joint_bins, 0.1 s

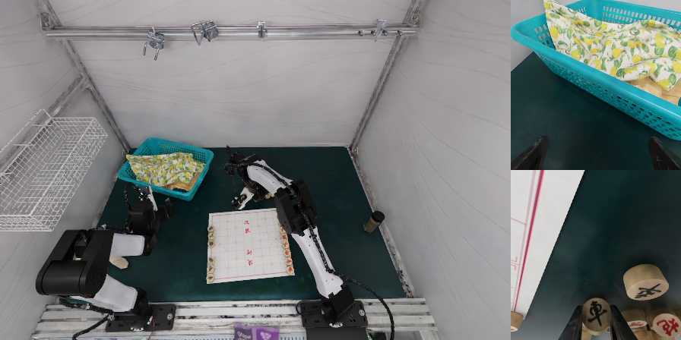R joints 31 144 125 -70 15 -93, 439 -79 21, 15 -21 -97, 82 57 0, 25. L joints -1 89 21 43 -13 -7, 376 330 79, 88 21 -42, 24 -97 1, 93. Camera -127 -52 872, 64 -1 -77, -2 -100 0

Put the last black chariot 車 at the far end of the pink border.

128 123 133 123 125 129 55 128 128 128 128 128 128 255
